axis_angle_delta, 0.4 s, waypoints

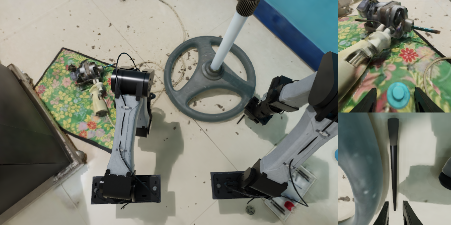R 263 -293 39, 8 9 -99, -69 -71 -12, 20. L 364 252 21, 64 64 -42, 70 -71 0, 56. Camera 60 64 859, 26 -3 -96, -4 -100 2

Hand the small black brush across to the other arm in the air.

right position: 0.2 0.1 -2.1; rotation: -0.43 0.08 0.90 0.4; gripper: 2.0
left position: 0.0 0.0 0.0; gripper: 5.7
